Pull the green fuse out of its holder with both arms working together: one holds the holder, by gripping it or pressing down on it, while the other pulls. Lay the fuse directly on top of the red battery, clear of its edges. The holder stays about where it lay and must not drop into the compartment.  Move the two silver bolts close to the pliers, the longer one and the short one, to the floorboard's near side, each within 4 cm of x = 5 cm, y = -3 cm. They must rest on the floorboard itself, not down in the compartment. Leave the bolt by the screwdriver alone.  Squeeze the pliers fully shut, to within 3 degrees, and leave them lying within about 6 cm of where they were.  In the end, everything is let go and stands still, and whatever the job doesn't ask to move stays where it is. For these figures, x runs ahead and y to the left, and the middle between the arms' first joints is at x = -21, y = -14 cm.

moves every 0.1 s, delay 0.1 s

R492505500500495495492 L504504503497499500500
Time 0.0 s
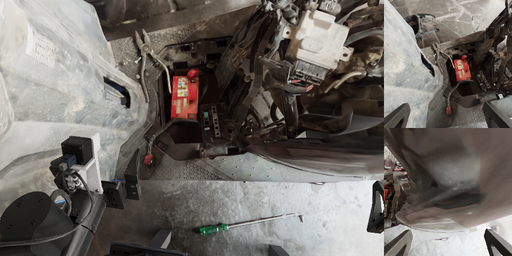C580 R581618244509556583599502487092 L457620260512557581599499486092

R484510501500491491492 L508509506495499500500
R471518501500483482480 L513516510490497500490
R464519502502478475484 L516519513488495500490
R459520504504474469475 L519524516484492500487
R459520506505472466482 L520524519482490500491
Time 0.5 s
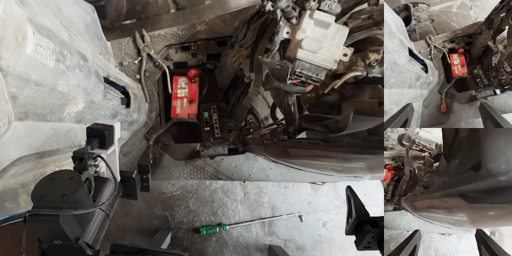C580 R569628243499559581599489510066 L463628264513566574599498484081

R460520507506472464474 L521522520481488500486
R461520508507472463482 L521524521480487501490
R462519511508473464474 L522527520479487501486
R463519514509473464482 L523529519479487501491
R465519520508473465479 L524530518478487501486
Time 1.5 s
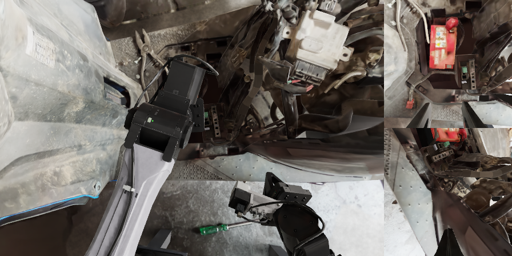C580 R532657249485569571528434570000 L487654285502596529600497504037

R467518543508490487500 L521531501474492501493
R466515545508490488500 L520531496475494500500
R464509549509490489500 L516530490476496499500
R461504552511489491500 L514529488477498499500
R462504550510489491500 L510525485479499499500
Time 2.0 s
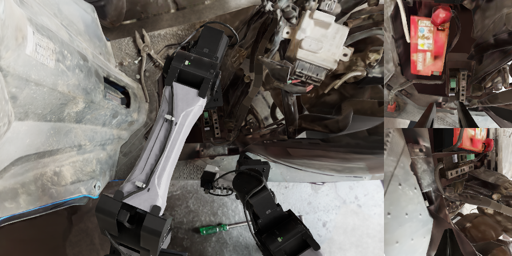C580 R520672261488574567503433574000 L495666293500600507599499511029

R464507547509489491500 L508521484481499499500
R471503538508492493500 L505516483485499500500
R477500531507494496500 L503512485488499500500
R483496524506497498500 L503511486490499501500
R485496521506499500500 L503511488491499501500
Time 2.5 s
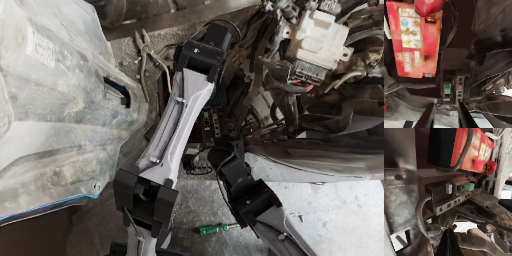C580 R510679274488573568487431572000 L498672293501600496599499512029

R488495516505500500500 L503510488492499501500
R491494511504500500500 L502508487492499501500
R494492510504500501500 L502506487492499500500
R495492510504500501500 L502506487492499500500
R495492509504500501500 L502506487492499501500
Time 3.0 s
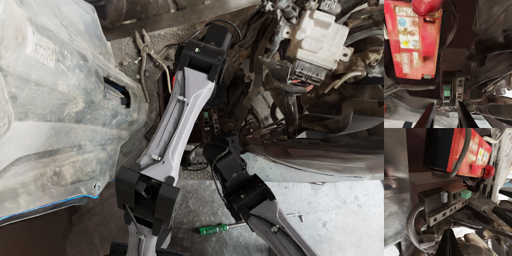C580 R508680276488572568486430570000 L498673293501600495599499512029

R495493509504501501500 L502506487493499501500
R496494508503501501500 L501505488493499501500
R497496505 L501502491495500500500
R498499502 L500501494497500500500
L500500497
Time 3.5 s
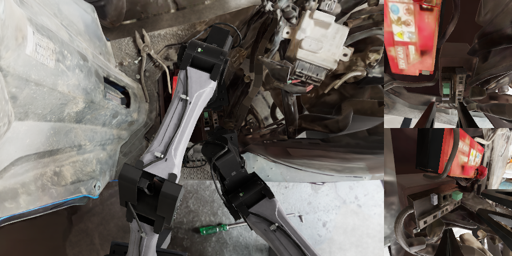C580 R507678278487569571487428568000 L499675290501599490599500513029

hold
hold
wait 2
R499503504 L500502498
R498508507 L500504497
R498512509 L500509496
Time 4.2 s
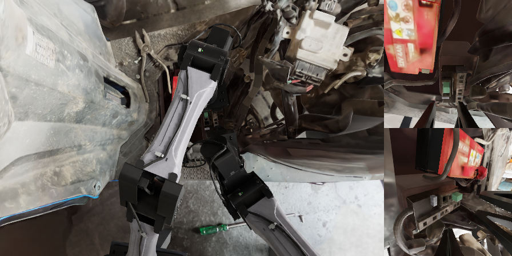C580 R506679279487569571486428568000 L499676289501599488599501513029

R499515508 L501509498
R500512506 L502508502504499499500
R500509505501499501500 L503505506506499498500
R500506504 L504502508507499498500
R501506503 L503500509507500498500
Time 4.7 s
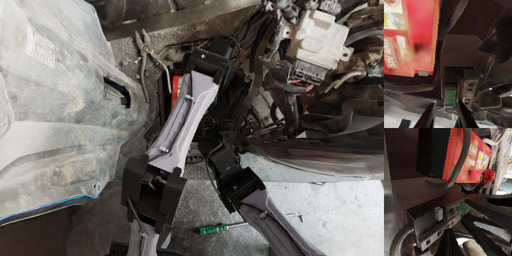C580 R505684281488569571486428568000 L498683286499599483599504513029

R504513496497498498500 L503498509507500498500
R508521490493498496500 L503497509506500498500
R508519489493498497500 L502495507506500498500
R510523486491498496500 L502494507506500498500
R511526483490498495500 L501495506505500498500
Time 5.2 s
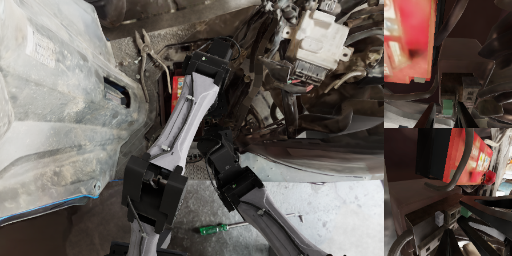C580 R505685281487569571486428568000 L498685287499599484599503513029

R513529481489498494500 L502493507505500498500
R513529481489498494500 L502493507505500498500
R514532479487498494500 L502492507506500498500
R515534477487498493500 L502492507506500498500
R516536475486498493500 L502492507505500498500
R517539473485498492500 L502492507506500498500
R518541472484498492500 L502492507505500498500
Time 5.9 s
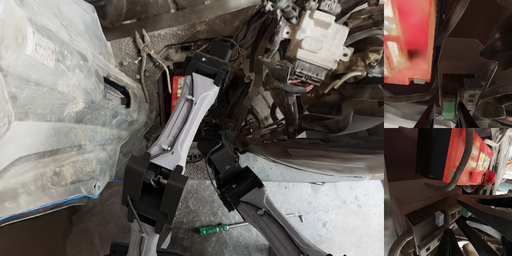C580 R505685281487569571486428568000 L498686286499599484599503513029

R519542470483498491500 L502492507505500498500
R518542470483498491500 L501493506504500499500
R518542471483498492500 L501495504
R518541472484498492500 L499497500
R518541471484498492500 L499500498
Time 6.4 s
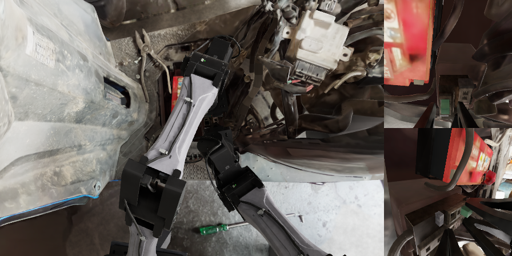C580 R505685282487569571486428568000 L499684289501599490599500513028

R518541471484498492500 L498501497
R518541471484498492500 L499501498
R517540472484498492500 L499501498
R518540472484498492500 L499500498
R518540472484498492500 L499500498
R518541472484498492500 L498501498
R517540472484498492500 L498501498
R517540472484498492500 L499500498
R518540472484498492500 L499500498
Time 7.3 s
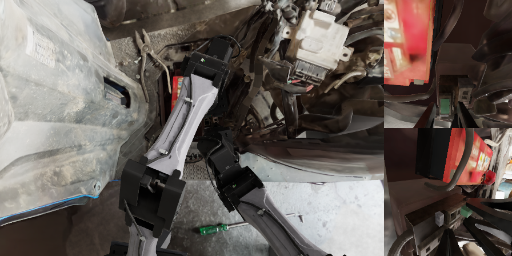C580 R505685282487569571486428568000 L499683289501599490599500513028

R518540472484498492500
R517540472484498492500
R518540472484498492500
R518540472484498492500
R518541472484498492500
R518541472484498492500 L500501501500500499471
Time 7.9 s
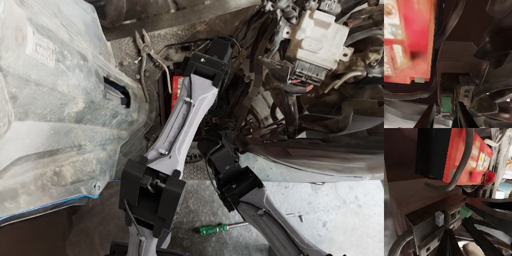C580 R505685282487569571486428568000 L499683288501599488599501513028

R517540472484498492500 L500501501500500499471
R518540472484498492500 L500501501500500500490
R518541472484498492500 L500501501500500500490
R518540472484498492500 L500501501500500500490
R518541471484498492500
R518541471484498492500
R518541471484498492500
R518540471484498492500
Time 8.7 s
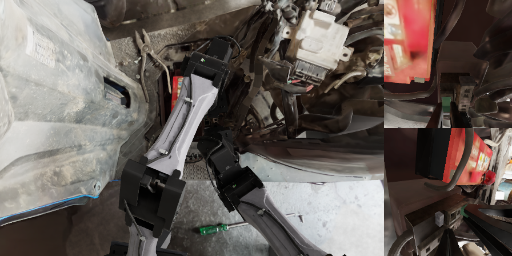C580 R505685282487569571486427567000 L499683288501599488599501513010

R518540471484498492500
R518541471483498492500
R518540471483498492500
R518540471483498492500
R518541471483498491500 L500496501
R518540471483498492500 L500491501
R518540471483498492500 L499483502
R518540472483498492500 L497478502
R518540471483498491500 L481488510
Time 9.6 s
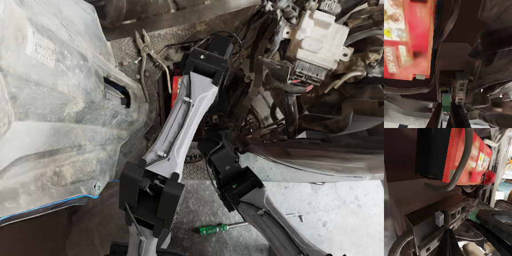C580 R505685282487569571486427567000 L500679290502600491599499513010

R518540471483498492500 L465500517496500501490
R518541471483498492500 L453515524495500502490
R518540471483498492500 L446525525493501502490
R518540471483498491500 L461532514493503502490
R518540471483498491500 L477535504494504502490
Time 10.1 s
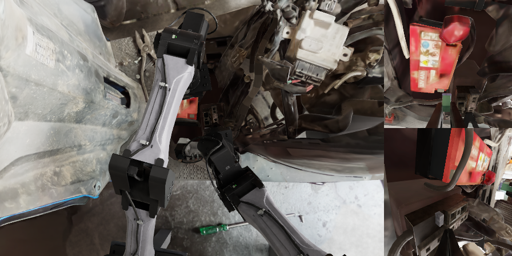C580 R505685282487569571486427567000 L488677301504600494598498517010

R518540471483498492500 L489531495495505502490
R518541471483498492500 L497529496496505502490
R518540471483498492500 L498525499498504502490
R518541471483498491500 L498520501500503501490
R518540471483498491500 L497520499499503501490
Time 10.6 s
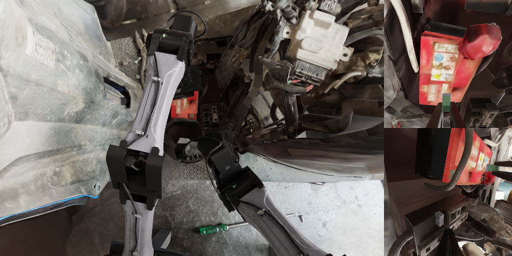C580 R505685282487569571486427567000 L484683302503599490599499516010

R518540471483498492500 L497517498498503502490
R518540471483498492500 L498512500499503501490
R518540471483498492500 L498511500
R518540471483498491500 L498511500
R518540471483498491500 L498511499
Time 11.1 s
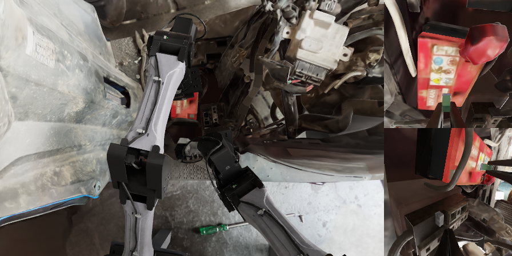C580 R505685282487569571486427567000 L484685302503599490599499515010

R518540471483498492500 L498510498
R518540471483498492500 L498509497
R518540471483498491500 L499505499
R518540471483498491500 L499502499
R518540471483498492500
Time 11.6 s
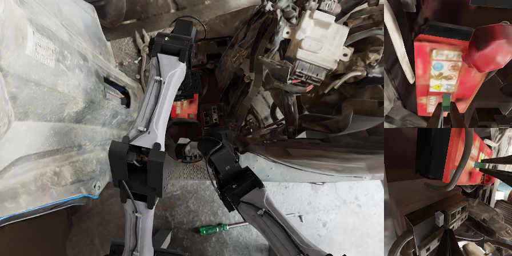C580 R505685282487569571486427567000 L484688301502599488599500513010

R518540471483498492500
R518540471483498491500
R512526482489499495500 L500499500500499500514
R507512492495499498500 L500499500500499500514
R505502496497499499500 L499489501500499500512
R503494500499500500500 L498480502
R505485496 L494477507503500501509
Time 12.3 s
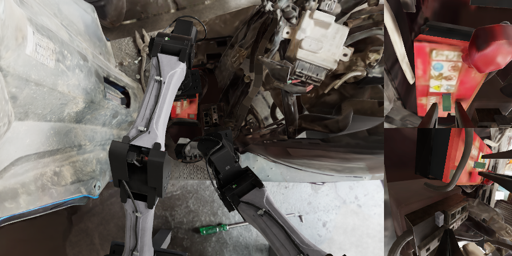C580 R505685282487569571486427567000 L484687302502599489599500513023

R507475493 L489477509504500502509
R515463479499500500514 L481484513506500504520
R520451468500500501507 L475487519508500504516
R529447452501500502509 L470491525510500505523
R535453440 L469491532513500505516
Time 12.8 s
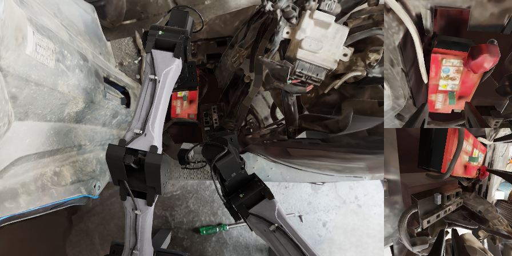C580 R507679278488570571485428568010 L481682306500600495599501512046

R544463436498500500512 L470492537516501504524
R549467437497500499509 L472492538517502504516
R556469445497501499514 L474493537517502504522
R562471451497500499510 L475494534517501505514
R569475459496500498513 L477496533516501504508
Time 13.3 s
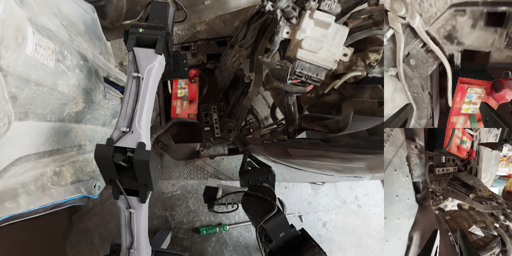C580 R525657256486566574488425565027 L470683317494599509599505512087

R569479461494497497509 L477494534516501504500
R562483463493495497512 L481488533516501502500
R555483464493492497508 L483490528513501502500
R539479469495490499508 L487493522509500501500
R527477473498488500505 L489495519507500501500
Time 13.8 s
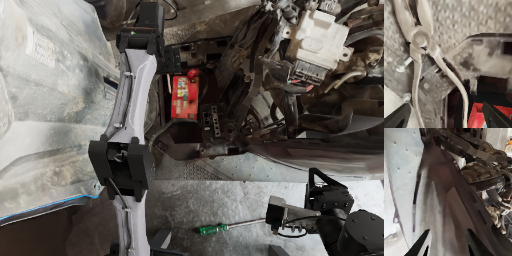C580 R557648246495568573493427568045 L463686324491598520599507512090

R510483478499487501500 L492495516506500500500
R501487482500488502500 L493494514505500500500
R493490486501489502500 L494491512506500500500
R490490489502492502500 L495490512506499500500
R491490492502494501500 L495490510505499500500
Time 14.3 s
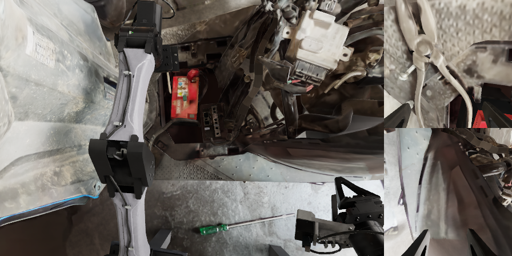C580 R564644241490571570489429570049 L462687326490597521599507511090

R492490493503496501500 L495490510505499500500
R494489494503497501500 L496490509505499500500
R494489494503497501500 L497492508504500500500
R495490495503497501500 L499494505
R496494496 L500495504
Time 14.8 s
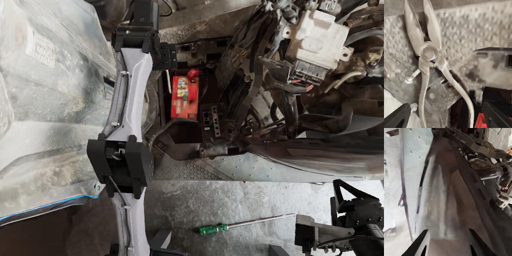C580 R563643240488570571487428569049 L461686328490597523599507512090

R498499498 L501497502
hold
hold
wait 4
L498503501499495498500
L495507502499491496500
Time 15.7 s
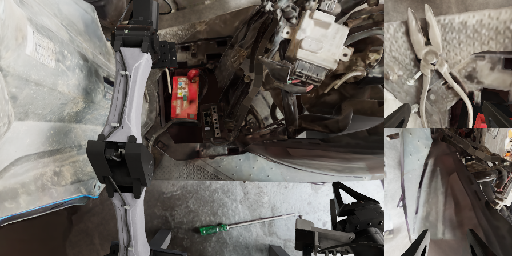C580 R562642239486569571486428567049 L461684329491596525599507512090

L492512502498487494500
L490521497494484492500
L493526494493487493500
L498527490493491494500
L503523487493495495500
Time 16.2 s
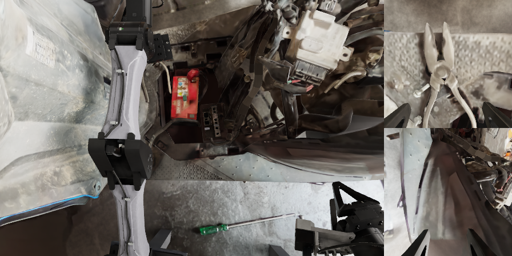C580 R562642239486569571486428567049 L457686333490596527597504523090

L506521489495497495500
L506512495498497495500
L506508497499497495500
L506500500501498496500
L505499499501498496500
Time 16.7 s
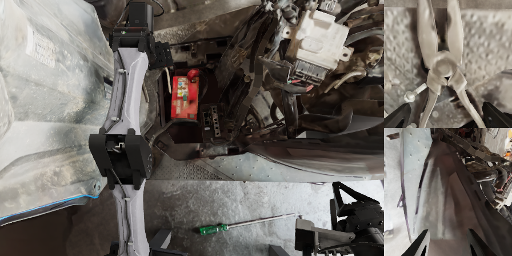C580 R562642239486569571486428567049 L457693331490597522597504525090

L505500498500498496500
L505499497500498496500
L505499497499498496500
L505499497499498496500
L505500497499499496500
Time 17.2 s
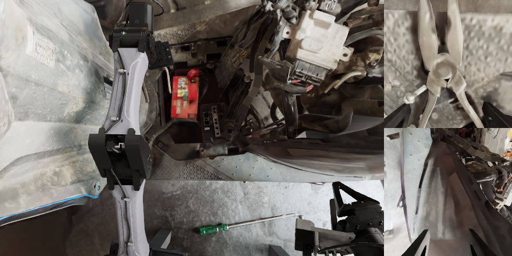C580 R562642239486569571486428567049 L457693331490597523597504526091

L505500497499499496500
L505500497499500497500
L505500497
L504501497
L503501497
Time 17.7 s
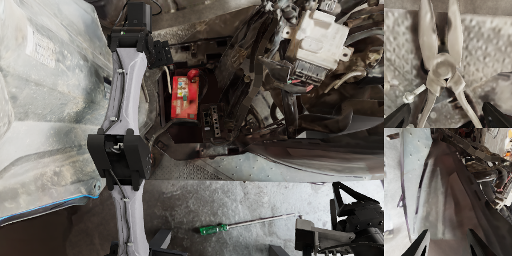C580 R562642239486569571486428567049 L457693331493597523596501527091

L501501497
L500501497
L499501498
hold
hold
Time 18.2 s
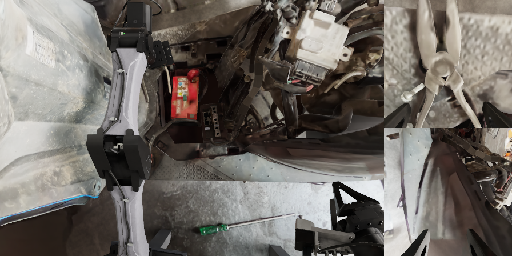C580 R562642239486569571486428567049 L457692331494597523596500527091

hold
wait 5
L499501499499500501460
L499501499499500501460
L500501500500500500460
L500501502500500500460
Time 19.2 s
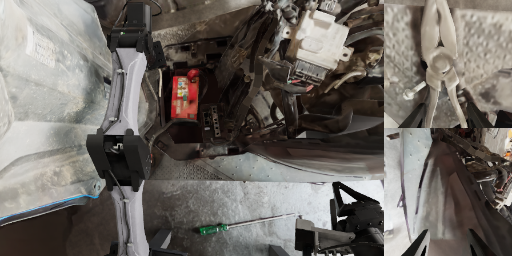C580 R562642239486569571486428567049 L457692330493597522596501527049

L501501502501500500460
L501500502501500500460
L500501502501500500460
L500501502
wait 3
L502499503501503500490
L505498506502507500490
L507498508502509500490
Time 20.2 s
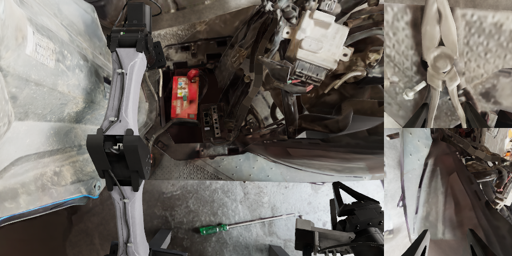C580 R562642239486569571486427567049 L457692330493597522596501527045

L508498509502511500490
L507498509503509500490
L506498508503507501490
L505498507502505501490
L504498507502504501490
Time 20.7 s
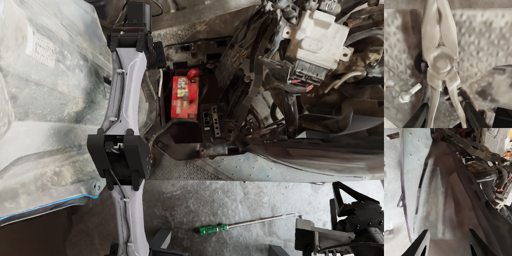C580 R562642239486569571486427567049 L458692331495597522598500521045

L504498507503503501490
L504498507503503501490
L504498507503503501490
L503498506502502501490
L501498506
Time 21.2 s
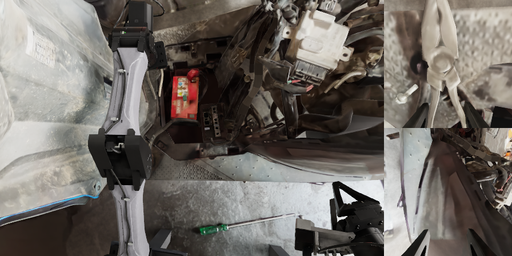C580 R562642239486569571486427567049 L459692331495597522598501518045

L499498505
L498499502
L497499500
L497499500
L497499500
L498499500
L498499500
L498499500
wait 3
L499499500501499500520
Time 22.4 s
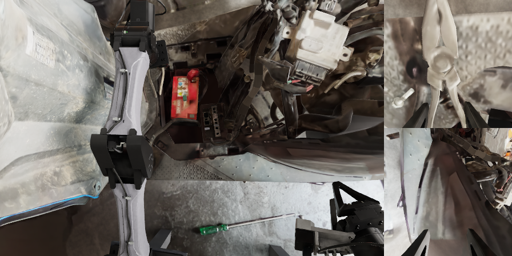C580 R562642239486569571486427567049 L460692332496597524599500516045

L500499500501500500520
L500499500500500500518
L499499497
L499499497
L500499497
L500489494
L500478491
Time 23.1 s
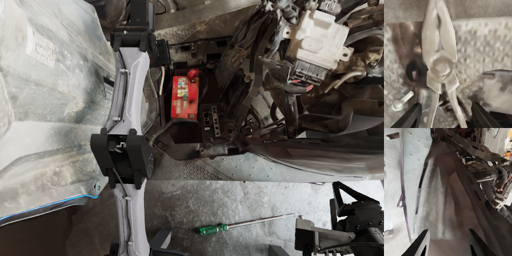C580 R562642239486569571486427567049 L460692333496597525599500516063

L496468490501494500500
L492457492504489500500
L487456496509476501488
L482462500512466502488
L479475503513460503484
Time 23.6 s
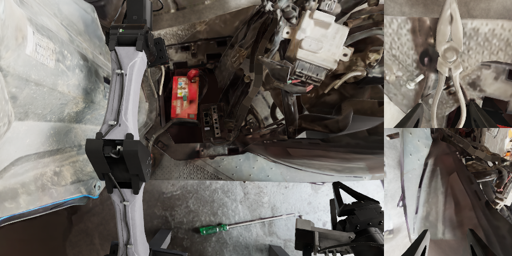C580 R562642239486569571486427567049 L459685330493597525596500528056

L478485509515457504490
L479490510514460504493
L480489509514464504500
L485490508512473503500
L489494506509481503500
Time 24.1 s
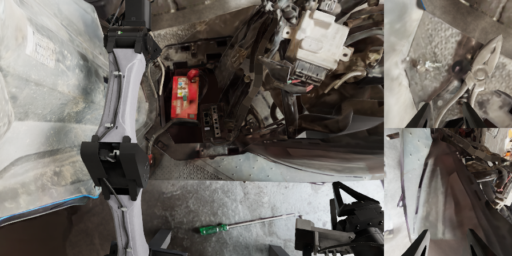C580 R562642239486569571486427567049 L452683331477593529575497567042

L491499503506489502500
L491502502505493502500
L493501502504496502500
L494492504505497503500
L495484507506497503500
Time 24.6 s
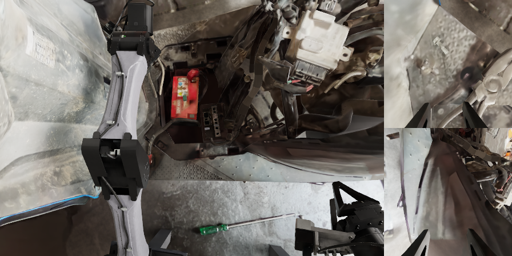C580 R562642239486569571486427567049 L450687330474593528567497574042

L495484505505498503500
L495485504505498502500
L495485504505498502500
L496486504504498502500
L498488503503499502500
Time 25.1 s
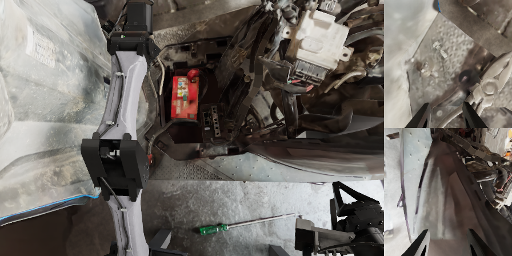C580 R562642239486569571486427567049 L449686331473591530566495575042

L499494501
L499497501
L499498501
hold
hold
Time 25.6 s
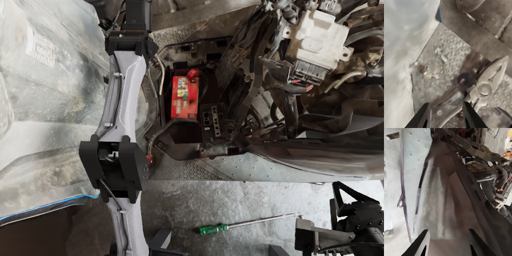C580 R562642239486569571486427567049 L449683332471590532566495575042

hold
L498501502502497504500
L495501504504495509500
L490501507508491516500
L489502508510488522500
L486502513511487524495
L482501517513487524495
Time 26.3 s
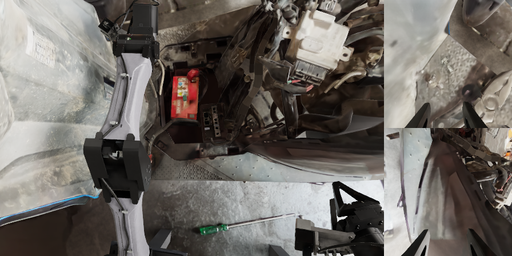C580 R562642239486569571486427567049 L445684333458584534561499579042

L474512521510488520500
L468525523507490517500
L473539519502493512500
L478545510498496508500
L482541503496497505500
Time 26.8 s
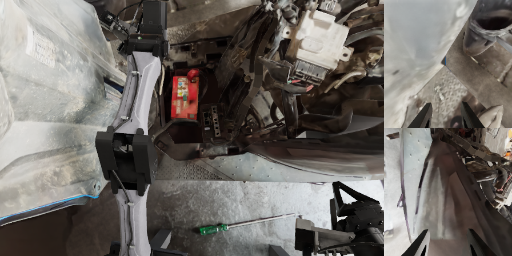C580 R562642239486569571486427567049 L440682342437566540551497586037

L487534502497498503500
L491531501496499503500
L493531501496500502500
L494532500495500502500
L494531499495500502500
